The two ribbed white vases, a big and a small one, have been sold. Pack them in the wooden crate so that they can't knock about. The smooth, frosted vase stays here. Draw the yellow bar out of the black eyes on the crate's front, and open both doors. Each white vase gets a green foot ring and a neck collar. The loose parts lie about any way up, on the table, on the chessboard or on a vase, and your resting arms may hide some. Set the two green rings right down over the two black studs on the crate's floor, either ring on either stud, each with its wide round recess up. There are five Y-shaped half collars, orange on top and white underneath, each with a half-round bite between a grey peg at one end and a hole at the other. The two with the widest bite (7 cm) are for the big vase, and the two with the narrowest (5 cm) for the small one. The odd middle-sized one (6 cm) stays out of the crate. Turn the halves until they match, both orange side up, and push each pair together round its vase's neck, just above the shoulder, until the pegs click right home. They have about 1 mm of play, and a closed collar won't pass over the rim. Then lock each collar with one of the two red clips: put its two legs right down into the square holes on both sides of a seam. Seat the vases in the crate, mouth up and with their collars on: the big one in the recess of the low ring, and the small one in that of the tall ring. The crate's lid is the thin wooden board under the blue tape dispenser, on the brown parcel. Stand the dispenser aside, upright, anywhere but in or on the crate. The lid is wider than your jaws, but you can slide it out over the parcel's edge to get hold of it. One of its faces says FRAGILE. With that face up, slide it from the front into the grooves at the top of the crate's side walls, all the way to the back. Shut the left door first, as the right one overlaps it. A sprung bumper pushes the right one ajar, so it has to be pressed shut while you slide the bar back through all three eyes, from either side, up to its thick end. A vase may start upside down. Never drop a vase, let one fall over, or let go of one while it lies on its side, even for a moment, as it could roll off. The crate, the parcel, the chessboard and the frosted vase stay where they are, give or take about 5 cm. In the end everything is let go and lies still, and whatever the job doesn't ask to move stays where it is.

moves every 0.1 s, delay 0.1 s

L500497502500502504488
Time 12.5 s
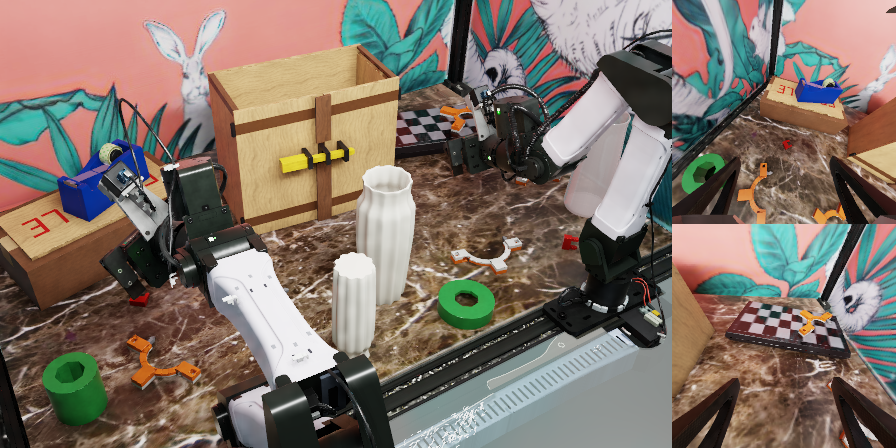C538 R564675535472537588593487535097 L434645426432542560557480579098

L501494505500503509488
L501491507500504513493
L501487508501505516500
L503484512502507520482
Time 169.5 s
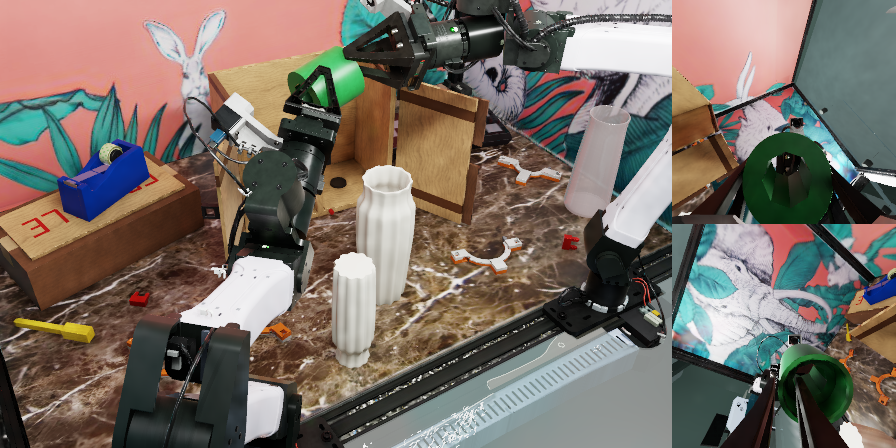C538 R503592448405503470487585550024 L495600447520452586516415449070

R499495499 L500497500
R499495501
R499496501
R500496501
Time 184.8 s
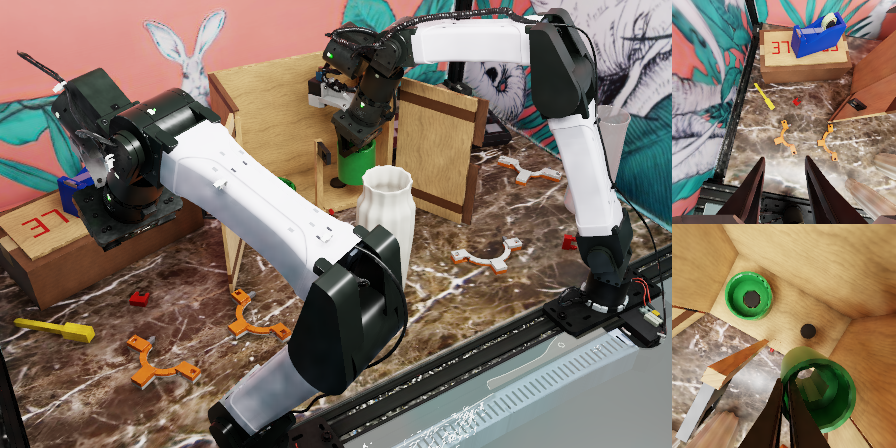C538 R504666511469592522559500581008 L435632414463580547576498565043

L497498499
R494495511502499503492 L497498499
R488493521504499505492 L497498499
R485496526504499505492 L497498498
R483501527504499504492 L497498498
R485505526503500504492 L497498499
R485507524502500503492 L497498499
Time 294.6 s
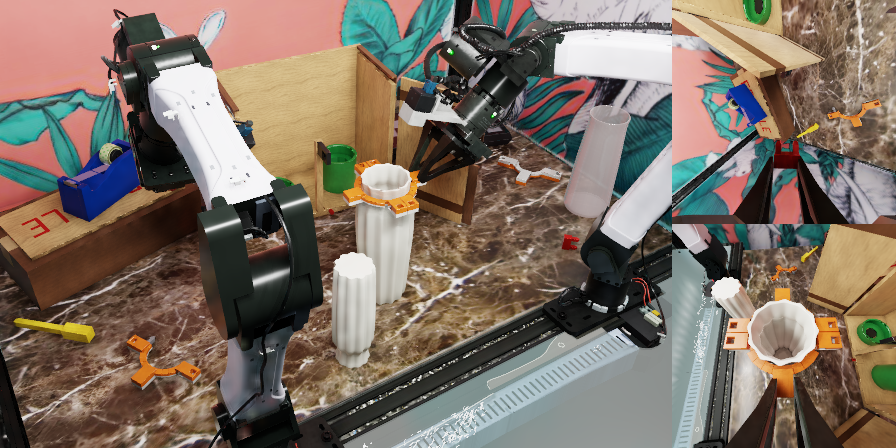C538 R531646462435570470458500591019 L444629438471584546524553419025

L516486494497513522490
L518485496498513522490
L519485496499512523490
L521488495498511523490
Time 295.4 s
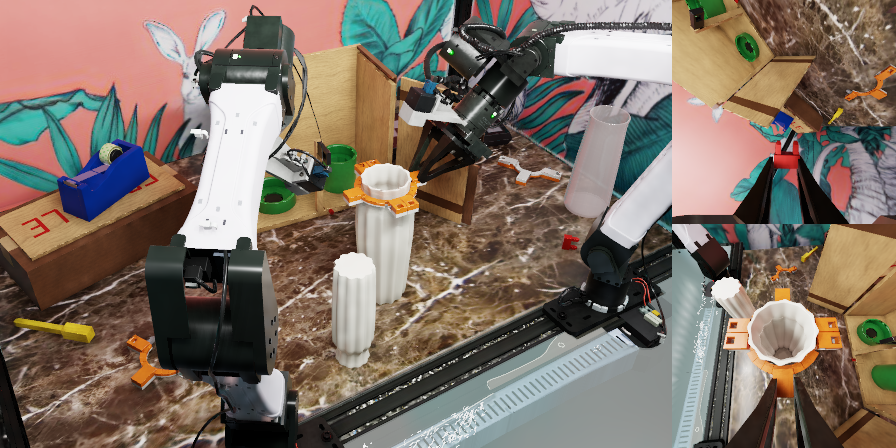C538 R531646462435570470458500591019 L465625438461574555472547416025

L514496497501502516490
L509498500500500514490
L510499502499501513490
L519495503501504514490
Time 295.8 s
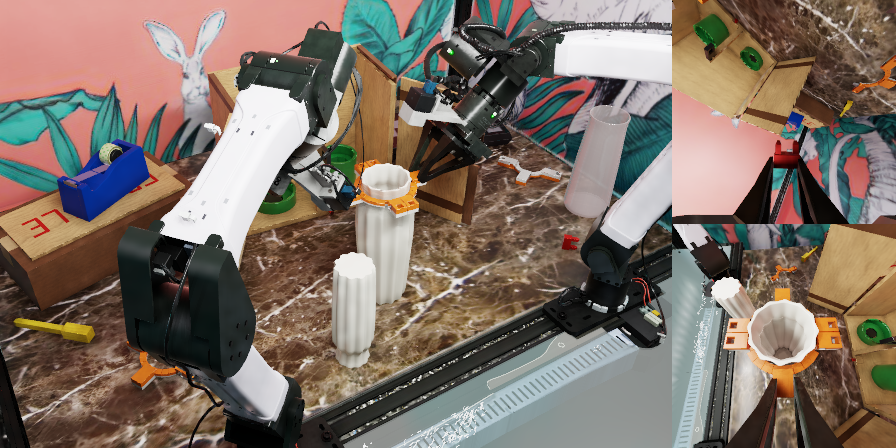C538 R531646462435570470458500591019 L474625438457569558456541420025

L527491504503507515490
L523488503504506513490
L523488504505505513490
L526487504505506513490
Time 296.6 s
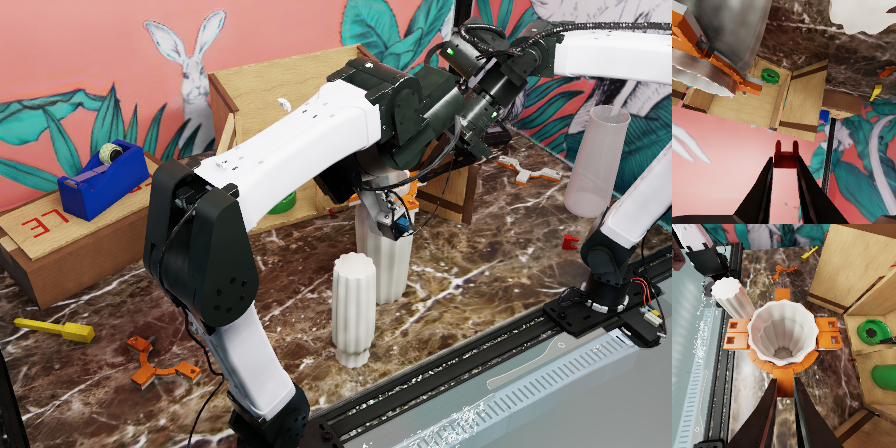C538 R531646462435570470458500591019 L498627440458560568427522435025

L526493506504507513490
L523493506503506512490
L522493506503507512490
L524493506502508513490
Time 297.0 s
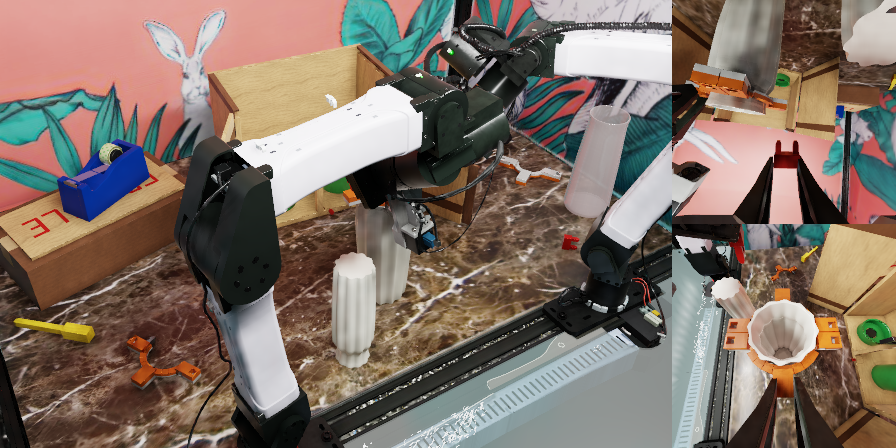C538 R531646462435570470458500591019 L508629441459556572419514442025

L529495507503509512490
L530496508504508510490
L529496509505507508490
L525494509506505506490
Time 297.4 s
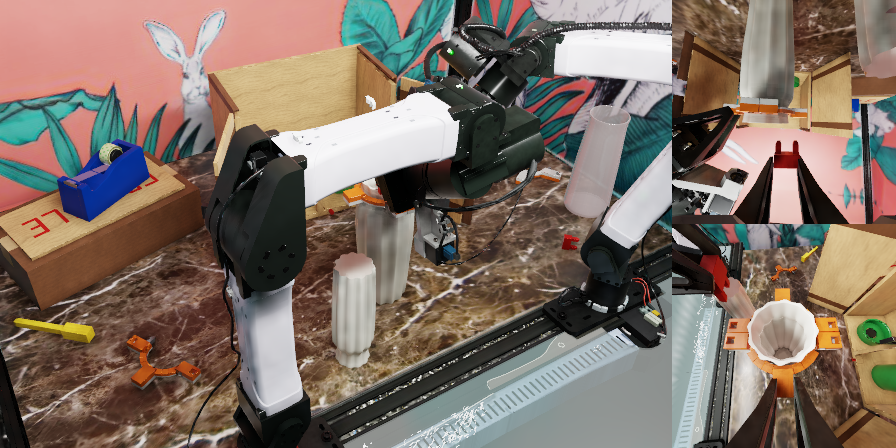C538 R531646462435570470458500591019 L518632442461554575413505451025

L516491508506503504490
L512492507506502503490
L510493506505501502490
L511495506505501502490
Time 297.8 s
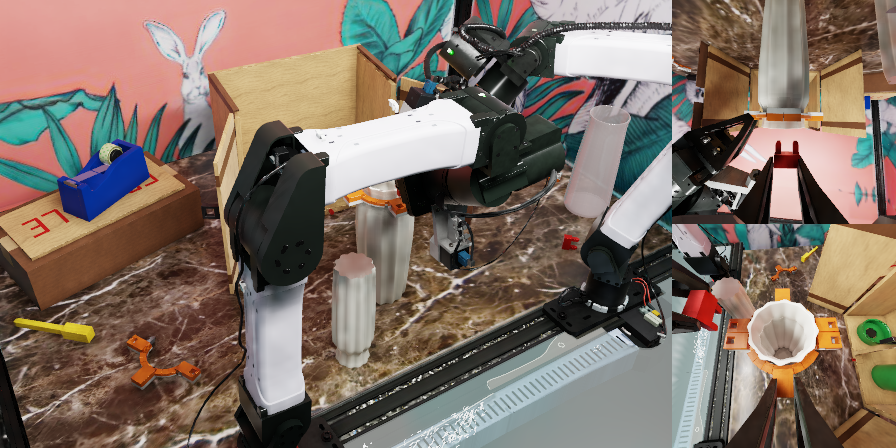C538 R531646462435570470458500591019 L524633443463552577410503456025

L507497505504501502490
L502497504504500503490
L498498503504499503490
L495501502503499504490
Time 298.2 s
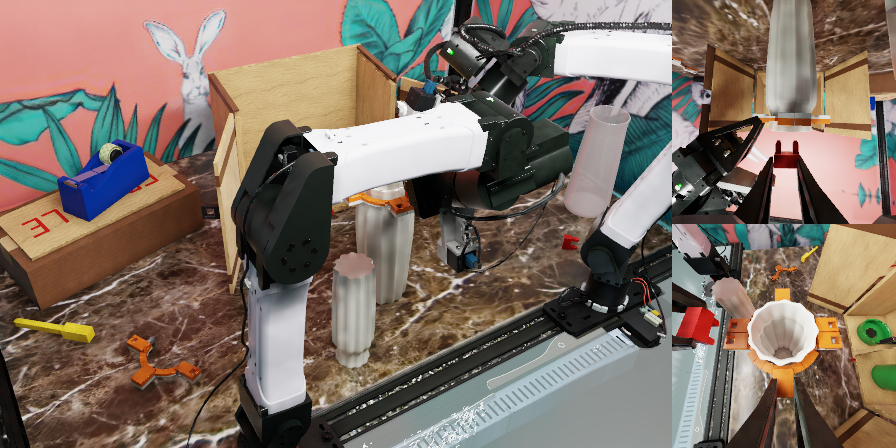C538 R531646462435570470458500591019 L527634443465552578410503457025

L495502502503499505490
L496501502503499504490
L496497503504499503490
L497496503504499503490
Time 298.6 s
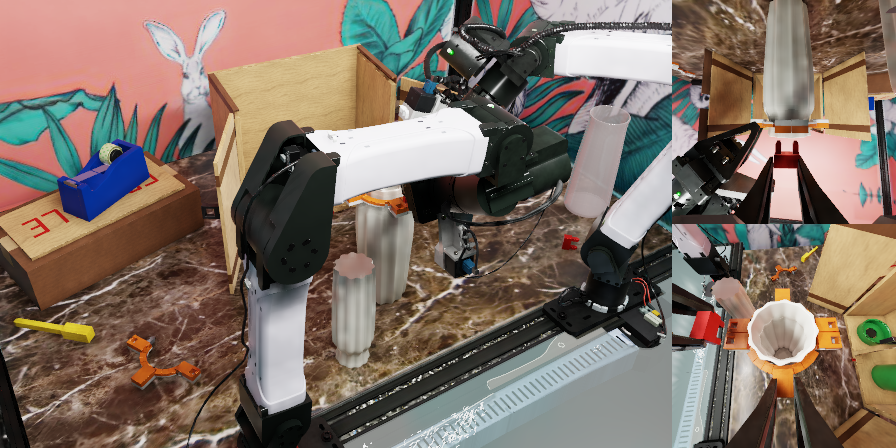C538 R531646462435570470458500591019 L526636443464552577410501457025

L496495503504499503490
L496494503504499503490
L496494503504499503490
L496494503504499503490
L496494502504499503490
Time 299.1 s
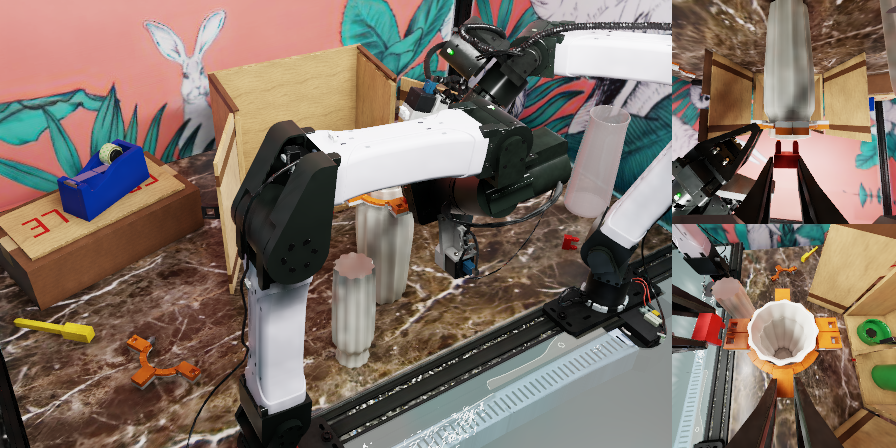C538 R531646462435570470458500591019 L526636443464552578410501457025

L496495502503499503490
L497496502503499502490
L497496501502499502490
L497497501502499502490
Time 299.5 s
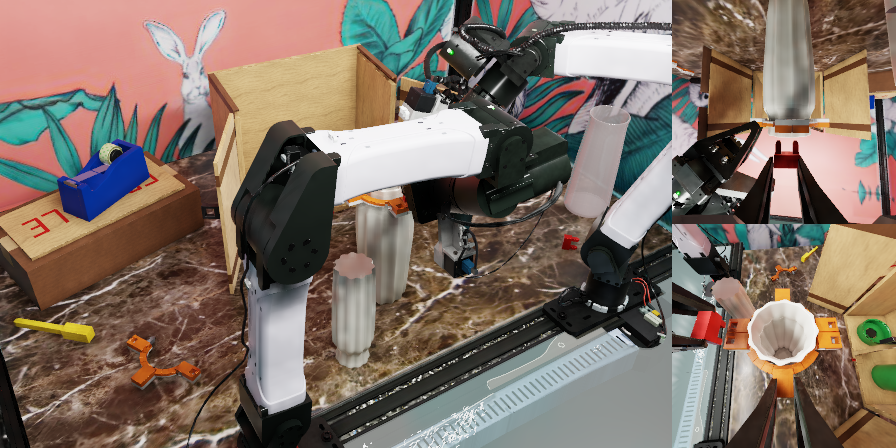C538 R531646462435570470458500591019 L526636444463550578410501457025

L497497501502499502490
L497497501502499502490
L497497501502499502490
L497497501502499502490
L497497501
L498498501
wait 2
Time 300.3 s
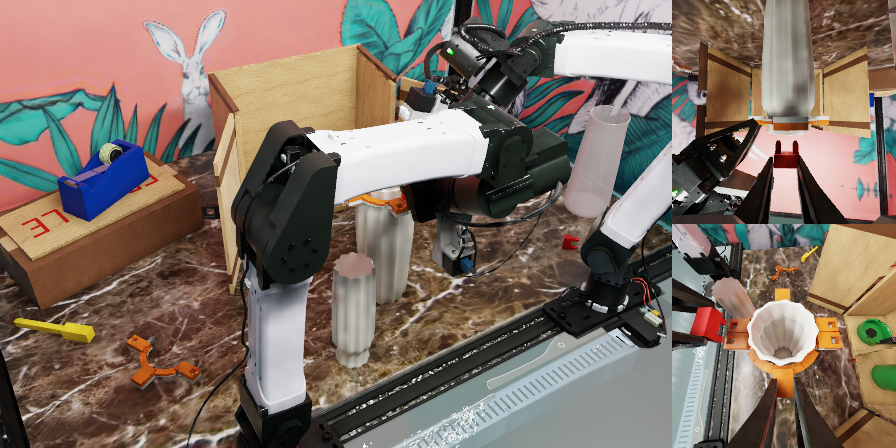C538 R531646462435570470458500591019 L526635444462549579410501456025

hold
L498501500499500500490
L497502500498500498490
L497502500
L497503500498501498490
L498503500498501497490
L498502500498501497490
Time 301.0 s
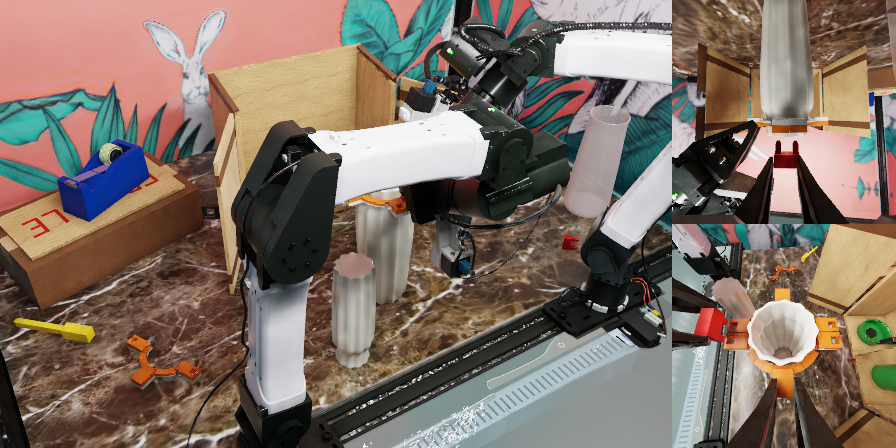C538 R531646462435570470458500591019 L526636444462549579410499457025

L497501500498501496490
L497501500498500496490
L497501500498500496490
L498500500498500496490
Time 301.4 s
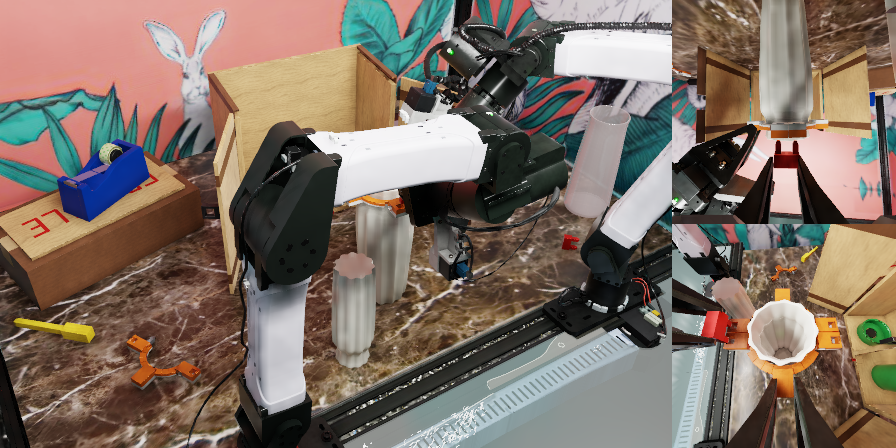C538 R531646462435570470458500591019 L525637444462549579410498457025

L498500500498500496490
L498500499498500496490
L498500499498500496490
L498500499498500496490
L498500499498500496490
L498499499498500496490
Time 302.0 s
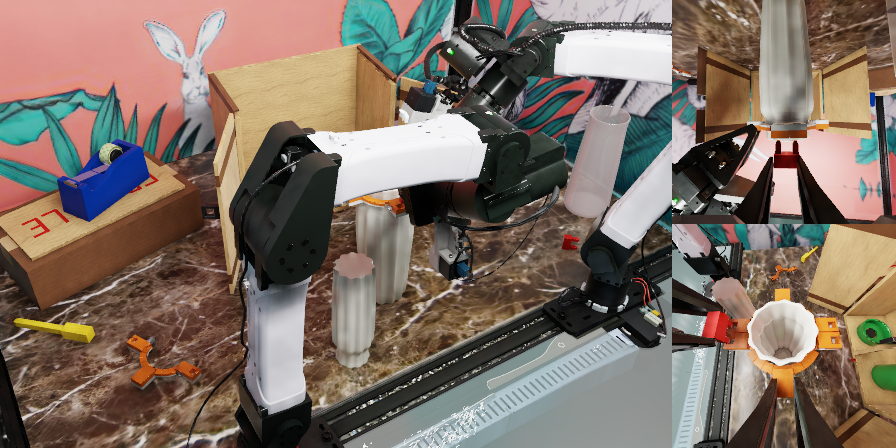C538 R531646462435570470458500591019 L525637444462549578410499457025

L498499499499500497490
hold
hold
hold
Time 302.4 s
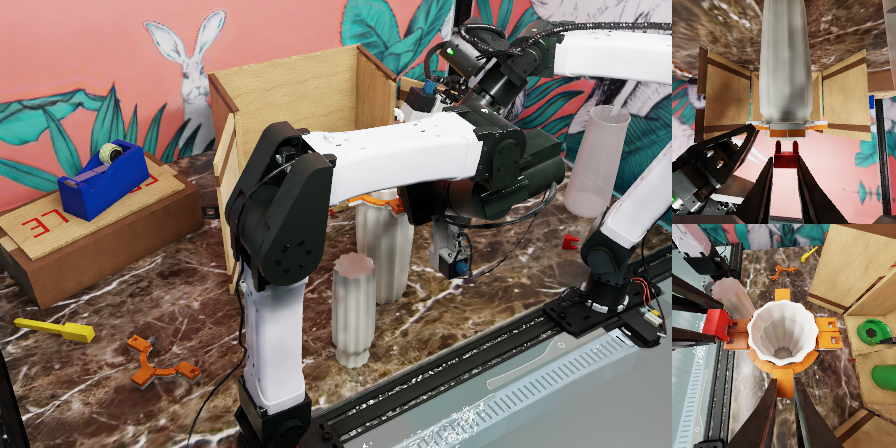C538 R531646462435570470458500591019 L525637444463551578410500457025

hold
hold
hold
hold
hold
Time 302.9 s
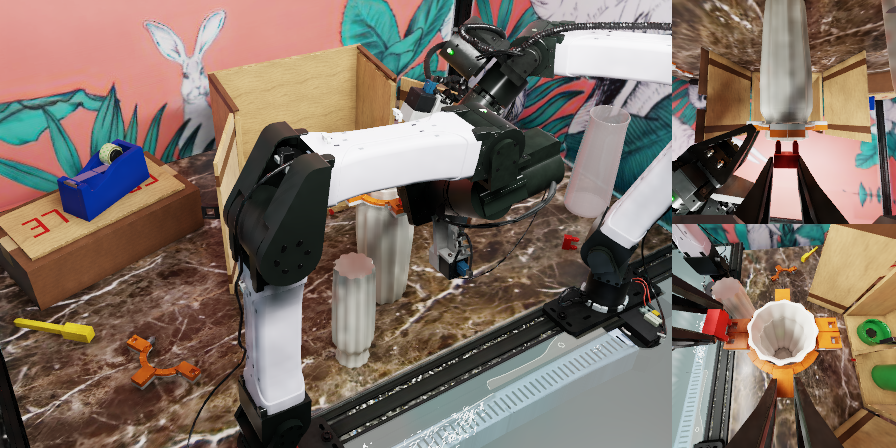C538 R531646462435570470458500591019 L525637444464551578410501457025

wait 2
L498502501
L496504501499500499490
L496503498
L498502494499500500490
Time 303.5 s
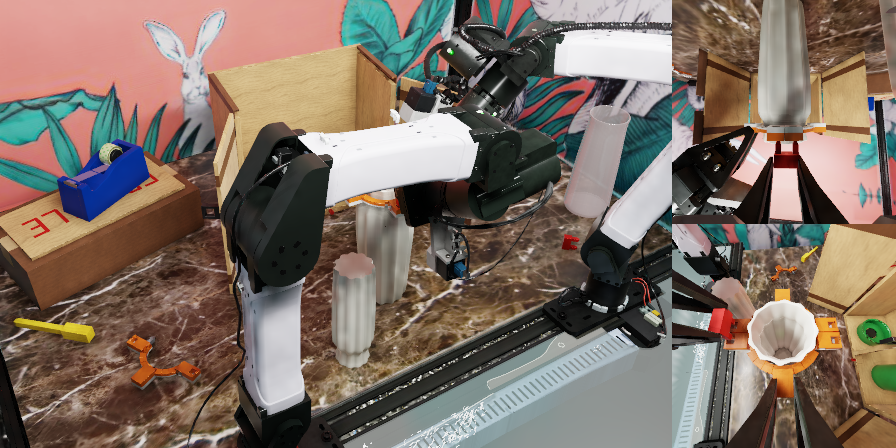C538 R531646462435570470458500591019 L523638444463552577410501457025

L505502496
L510504499
L513503504500501501490
L515502507500502500490
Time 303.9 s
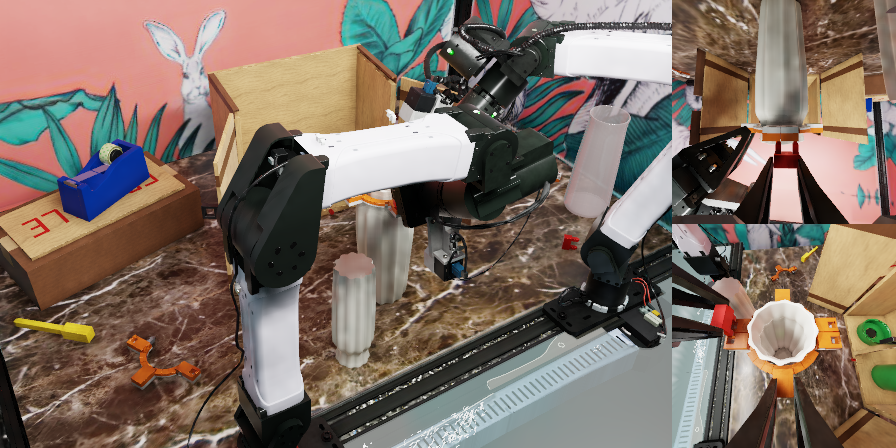C538 R531646462435570470458500591019 L523638444463552577410501456025

L509503506
L503506505499501501490
L500504502500500500490
L496502500
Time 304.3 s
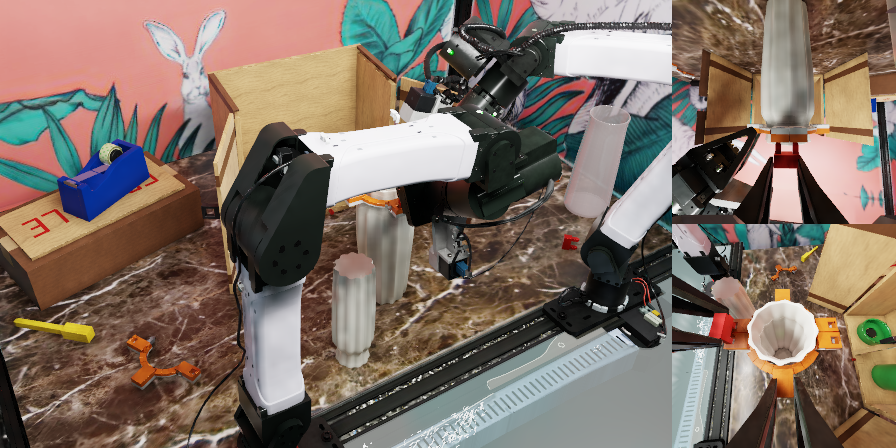C538 R531646462435570470458500591019 L525638445464552578409501458025

L496501497
L495500494500499499490
L501501497500499500490
L507502499
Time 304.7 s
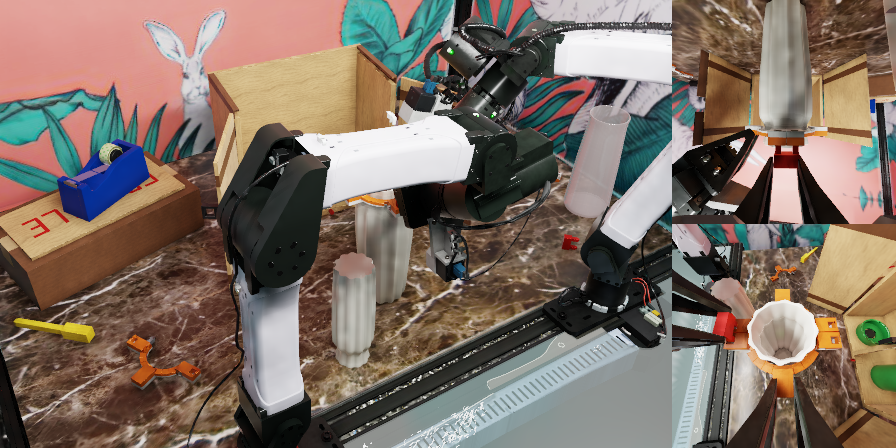C538 R531645462435569470458500591019 L524639444464552578410502457025

L508507500
L507512500
L506512500500500501490
L506511500
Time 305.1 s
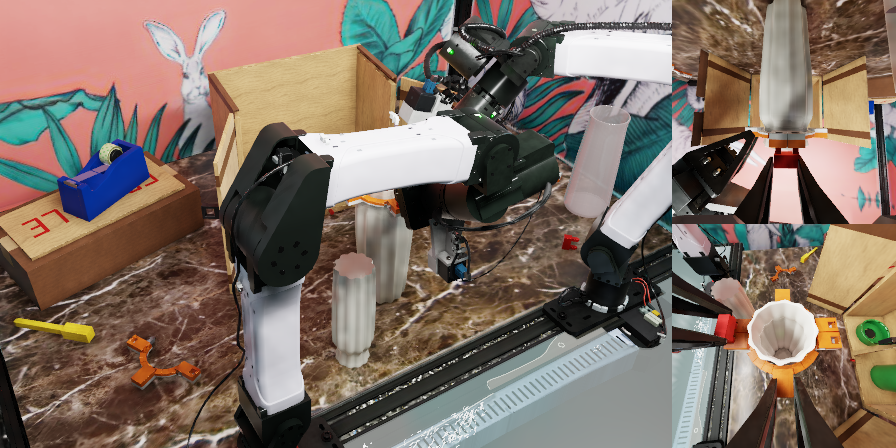C538 R531645462435569470458499591019 L524640444464552577410502456025

L505511500
L504509499
L504503499
L504496499500500502490
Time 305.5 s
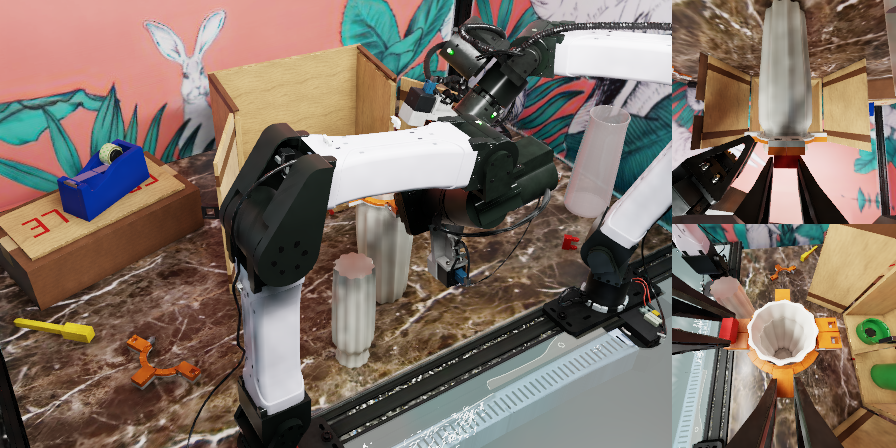C538 R531646462435570470458500591019 L524641444464552577410502456025

L501497499
L498498500
hold
hold
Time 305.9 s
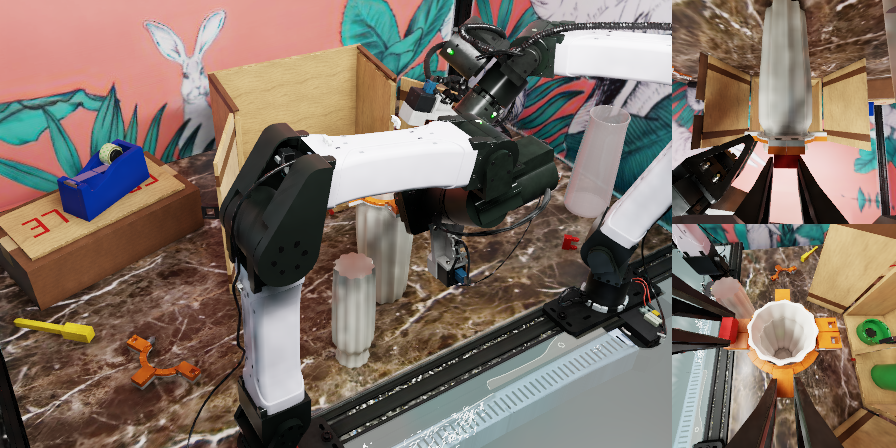C538 R531646462435570470458500591019 L524641444464552577410502456025

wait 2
R501499501501501500521 L500499500500500500514
R502498502502501500521 L501499500500499500514
R503500501501501500515 L499499499500499500511
R504503502501501498500 L497499498500498501500
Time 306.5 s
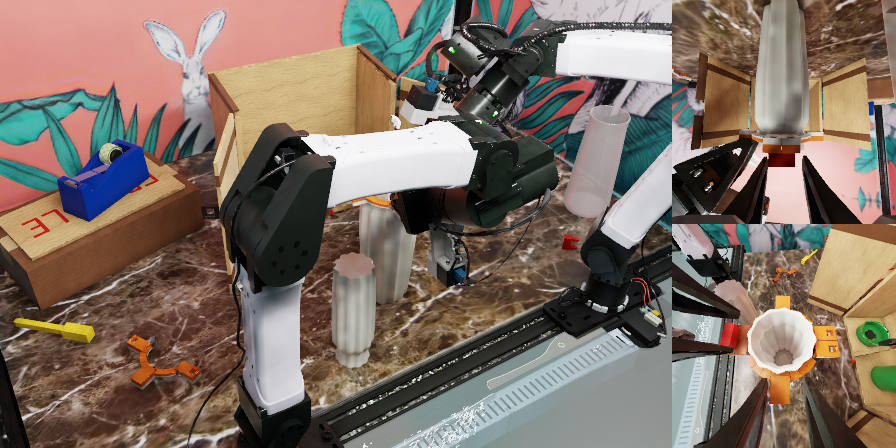C538 R531644461434568469457499590039 L524641444463552577410501456037

R508500500500499497500 L500494495
R512496499499498497500 L502490492500499502500
R516491501499498497500 L505485488500499502500
R519489503500499496500 L506485486499499503500
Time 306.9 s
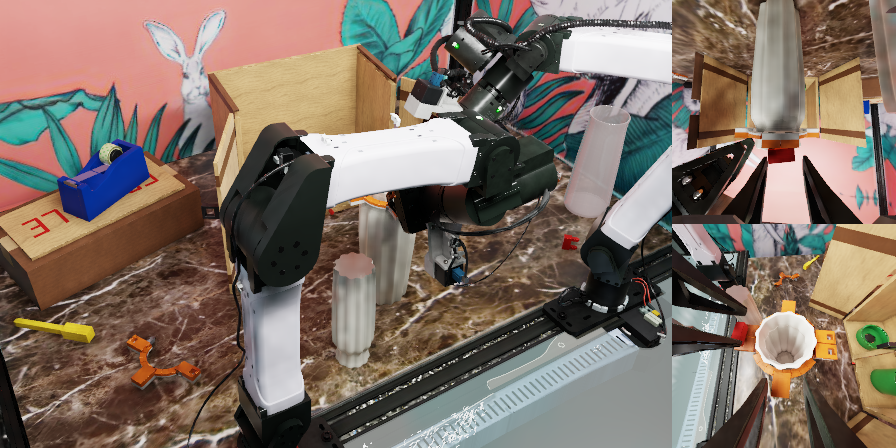C538 R532641461433567467456500590039 L523639443462552576411501455038

R520488507501500495500 L509481483500499501500
R520487509501500494500 L511477482501499499500
R517491510501501494500 L513478486502499497500
R513497508500502494500 L514484490503500496500
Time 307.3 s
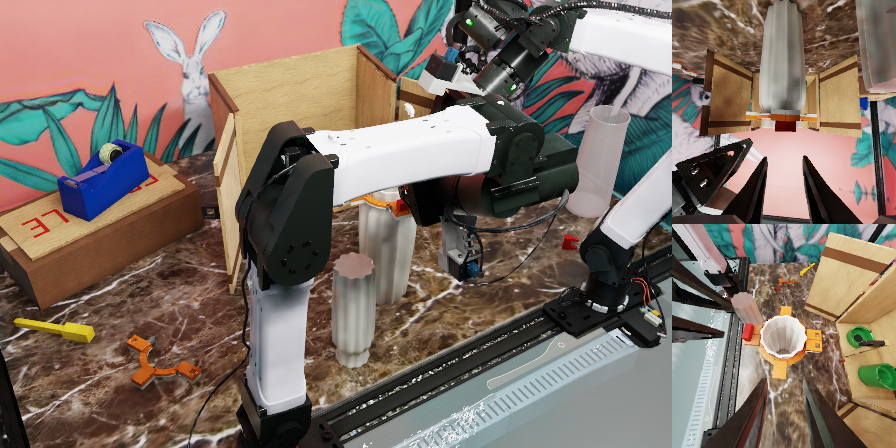C538 R536633464431566469456497590039 L527632438464553577410503456038

R509507504499501493500 L508494495
R507512503499501492500 L505499498
R505513503499501493500 L504500500
R504512503499501494500 L505500500
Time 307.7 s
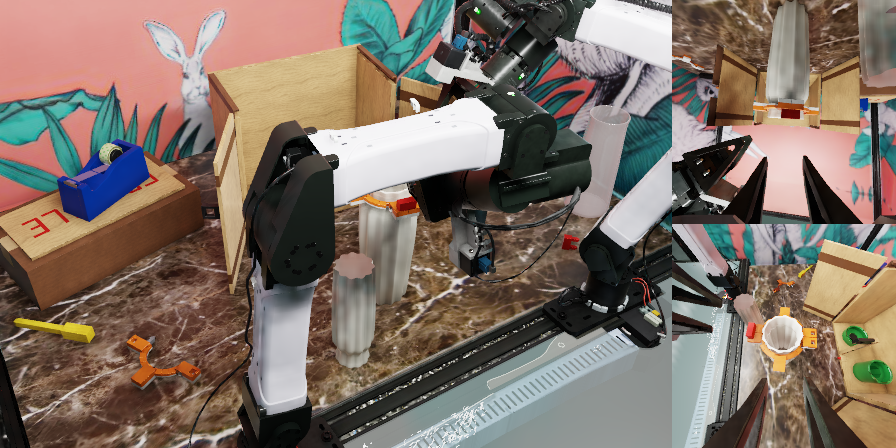C538 R538630464431566469457497590039 L529629436466553578410506456038

R503512504500501494500 L505500500
R503512504500501494500 L505500500
R503512504500501494500 L505500500
R503512504500501494500 L505500500
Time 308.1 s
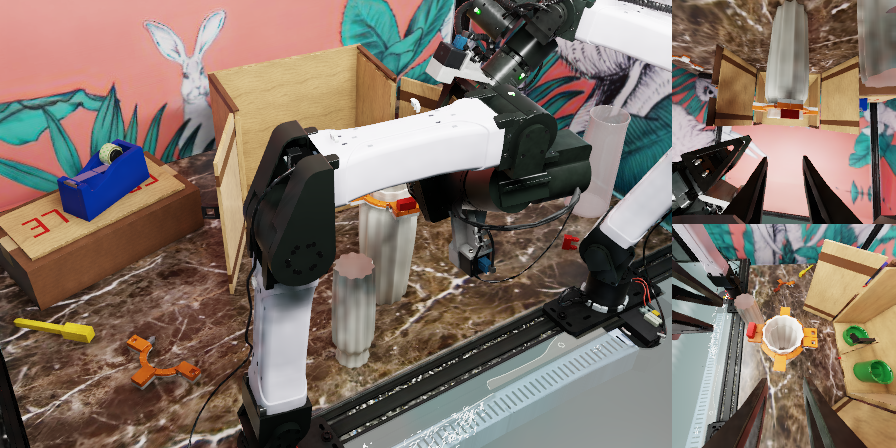C538 R538630464431566469457497590039 L529629436466553578410506456038

R503512504500501494500 L505500501
R503511504500501494500 L505500501
R503509504501502496500 L503500501
R503506503501502497500 L502499500
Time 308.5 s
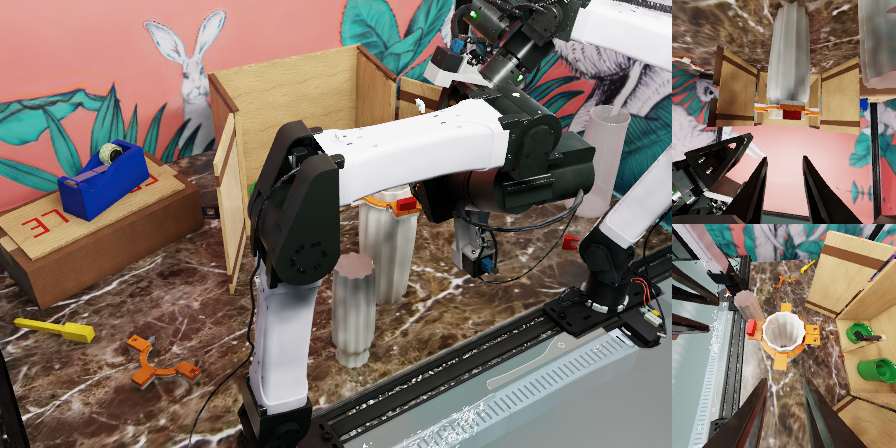C538 R538632464434568468456500590039 L530630436465552578410506456038

R502504502
R502504502
R502503502
R502503502
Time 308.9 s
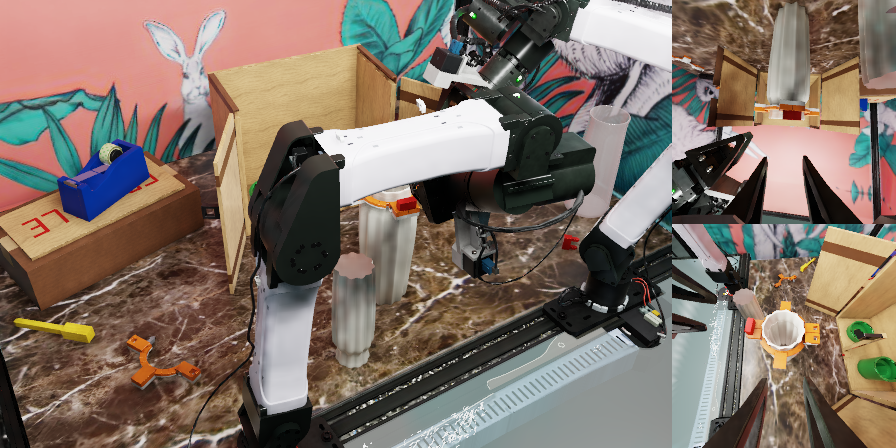C538 R538633465434568468457500590039 L530630436465552578410506456038

R502503502
R502503502
R502503502
R502503502
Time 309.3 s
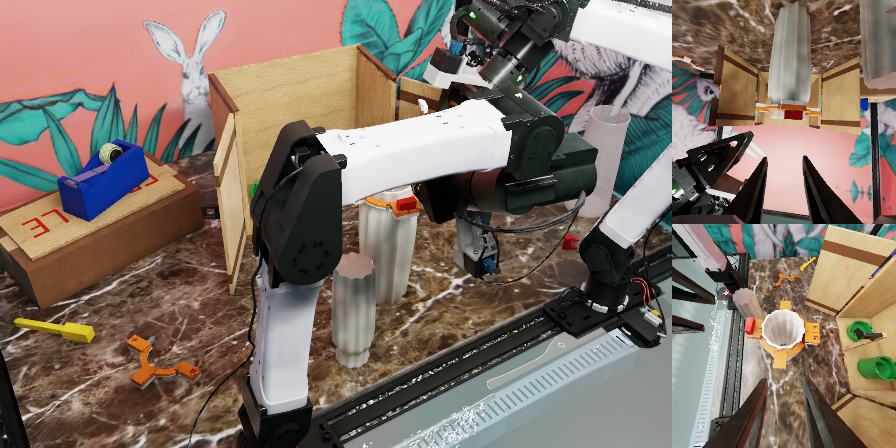C538 R539633465434568469457500590039 L530630436465552578410506456038

R501502501
hold
hold
hold
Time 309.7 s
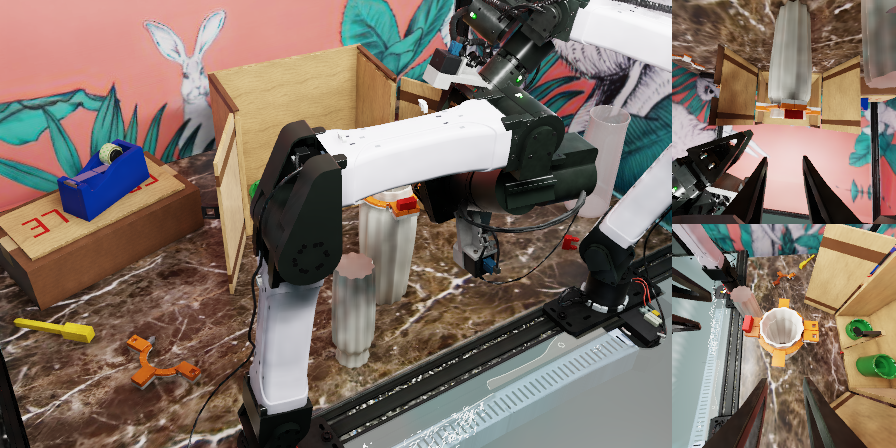C538 R539633465434569470457499590039 L530630436465552578410506456038

R499502503500505500500 L498502500499498495512
R497502507501510501500 L498504500499495490512
R495503510501514502500 L497506500499493486507
R493502512502516503500 L497508499499492482500
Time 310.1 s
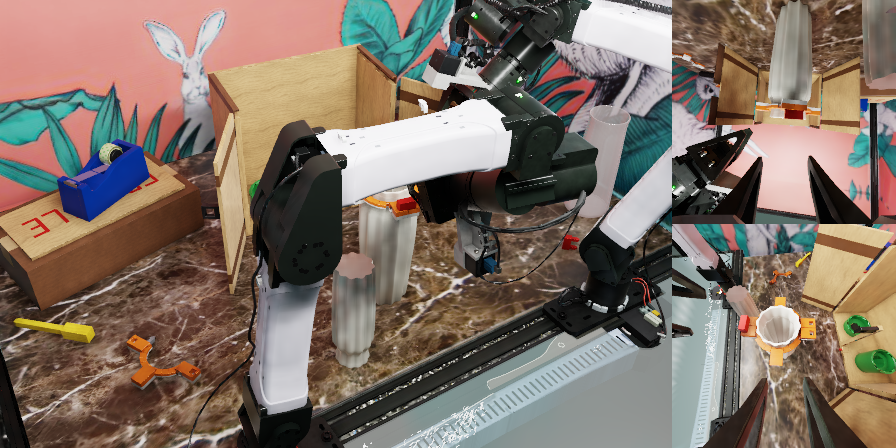C538 R539634466433570473462499593039 L530630436465552578411508455049

R490501516501520504500 L496508499500490477518
R487501519501524506500 L494507499501488473518
R484503525500527506500 L494506499501486471528
R482504529500528506500 L496506499502485470519
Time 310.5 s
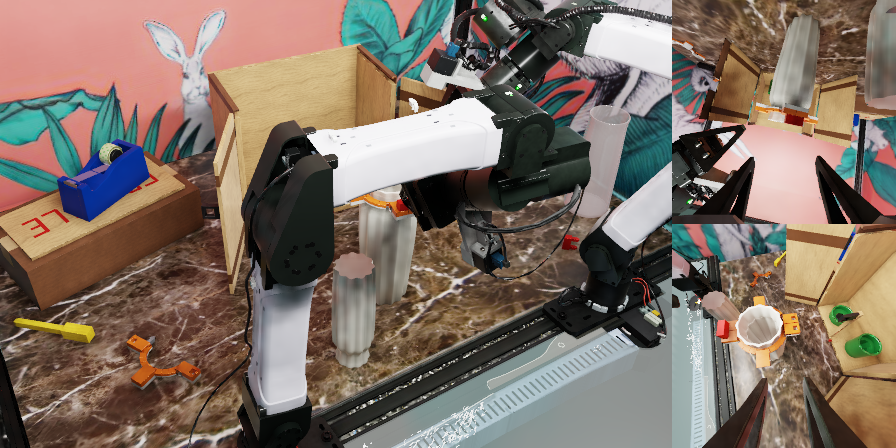C538 R538636470429569487481498598039 L529631436468556576418523448071

R480504534500529507500 L497507499502485470522
R481504535500530507500 L498508499502485469513
R482501535501531508500 L499507500502485469508
R483497534502531509500 L500505501502485468500
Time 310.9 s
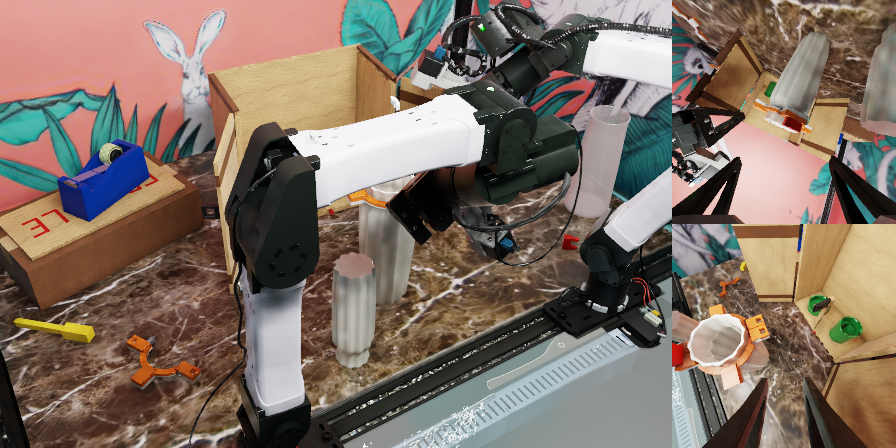C538 R534640478427568506508500600039 L527632436471561574433542439097

R485495530502530509500 L501505501502485468500
R487495526502529508500 L502505501502485468500
R489494517502522507500 L502505501502485468500
R490495510502515506500 L503504501502485468500
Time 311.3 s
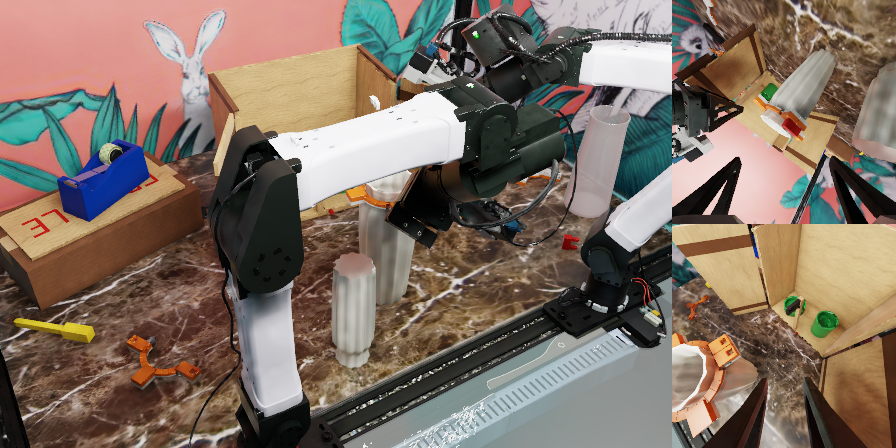C538 R531641484428565525533500594039 L526633436476565572454558433097

R493497508502510504500 L503503501502485468500
R494498506502506503500 L504502502503485468500
R495498505502504503500 L505502503503485468500
R494498504502502503500 L505502503503485467500
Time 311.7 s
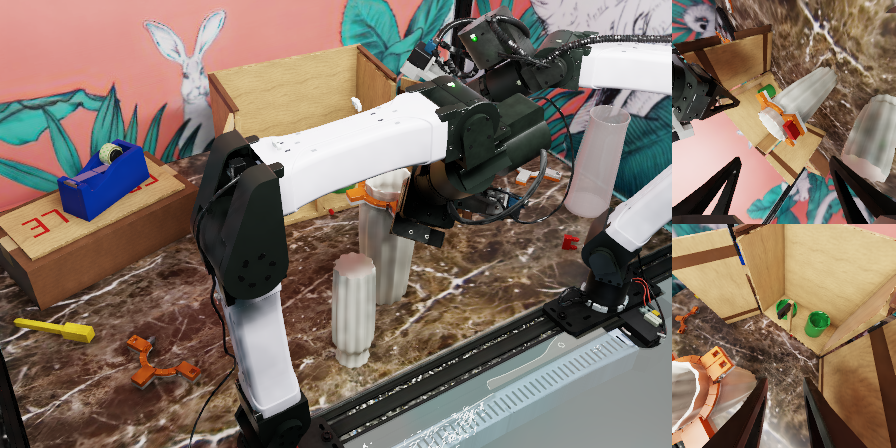C538 R531640485430564532542501591039 L526634436481568571479568430097

R494498503502501503500 L506501503503485467500
R493498502502501503500 L506500503503485467500
R494499502502501502500 L507498504503485467500
R494499502 L507498505503486466500
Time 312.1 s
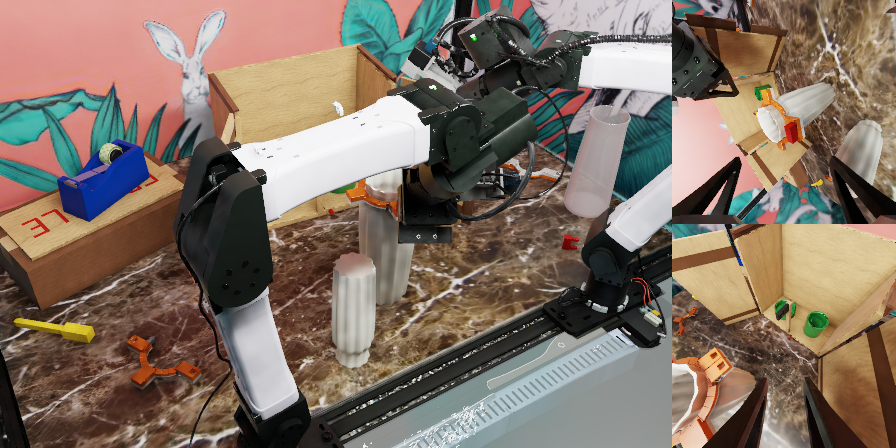C538 R531640486430563533543501590039 L525634436487569571506572431097

R494499502 L507498505504486466500
R494499501 L507497505504486466500
R494499501 L508496506504487466500
R495499501 L508495507504487466500
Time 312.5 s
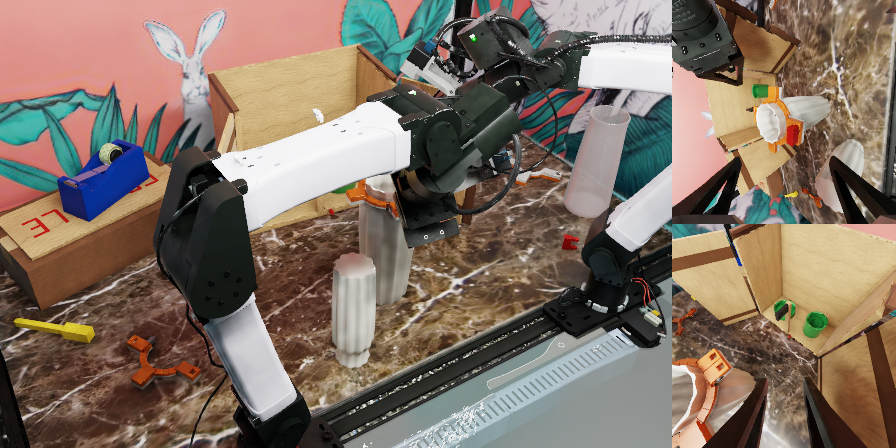C538 R530640486430563533543500590039 L524635437494569572532569436097

R495499501 L508495507504487466500
R496499501 L508493507504488465500
R496499501 L508492508505488465500
R496499501 L508492508505488465500
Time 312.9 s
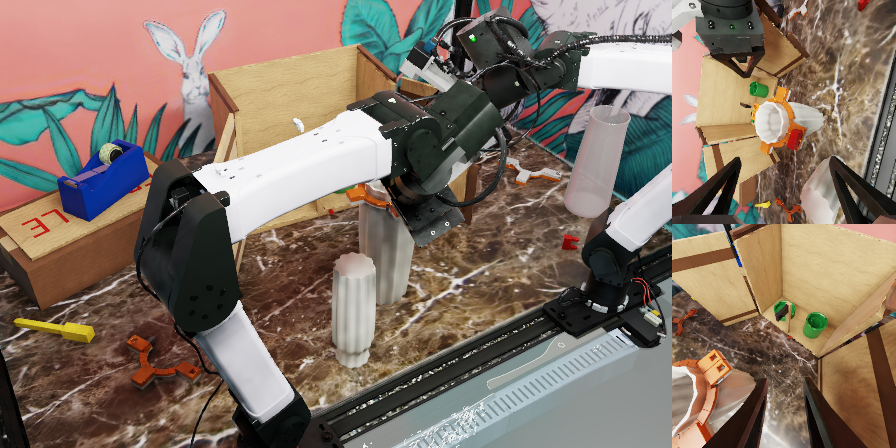C538 R530640486430563533543500590039 L523635438500568573557560444097

R496499501 L508491509505489465500
R496499501 L508490509505490465500
R496499501 L507490510505490464500
R496499501 L508488510506491464500
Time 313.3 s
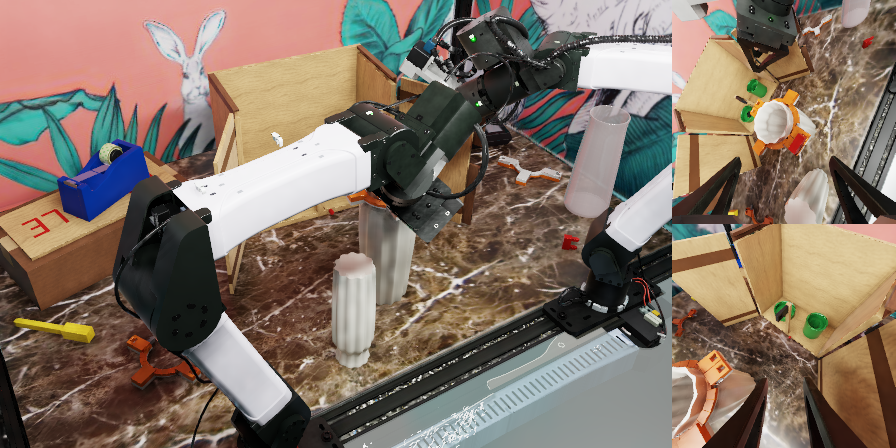C538 R530640486430563534543500590039 L522635439507565575577545454097

R498500501 L508488511506492464500
L508487512507493464500
L506491515506493466500
L505493517506495469500
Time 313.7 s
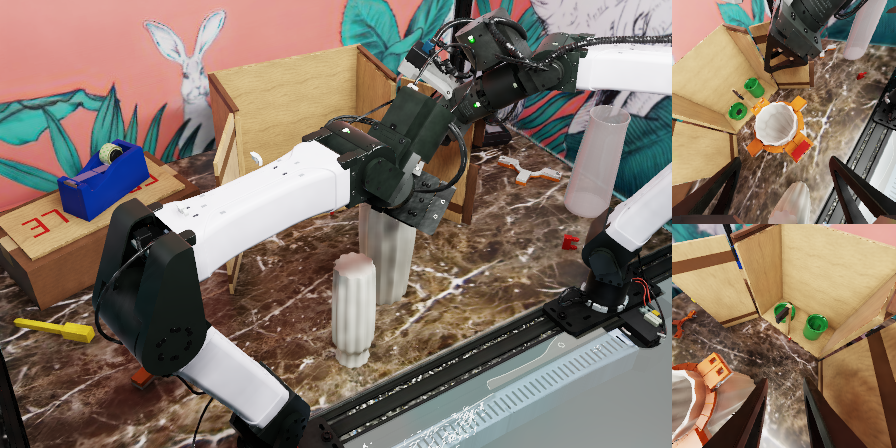C538 R529640486429562534543500590039 L521636441515561578590524465097

L506493515506497475500
L506492512506499481500
L506489510506500485500
L503489509506500488500
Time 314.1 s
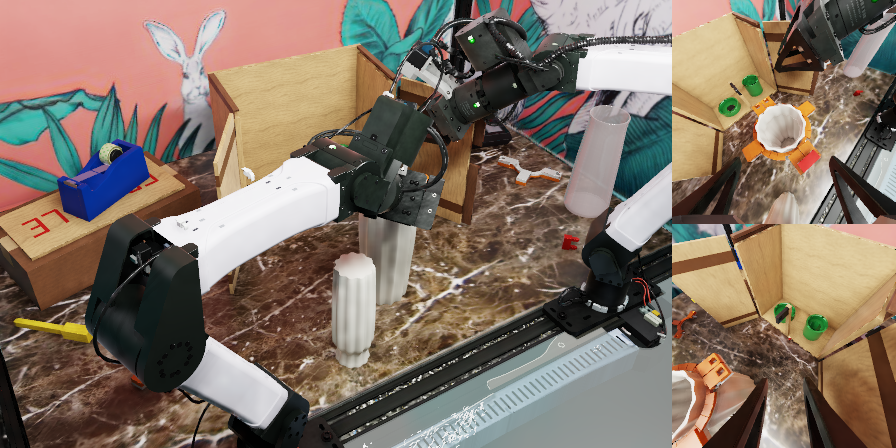C538 R529640486429562534543500590039 L519638444518558580595510471097

L501490509506499489500
L500492508505500491500
L499493508505500491500
L500492507505500492500
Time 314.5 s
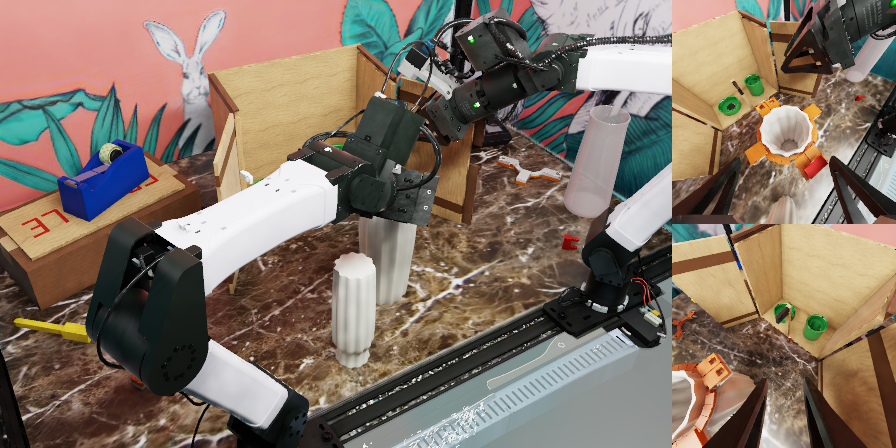C538 R529640486429562534543500590039 L517639446517557580596507474097

L503491505506501492500
L505489504506502492500
L506489504506502492500
L506488504506502493500
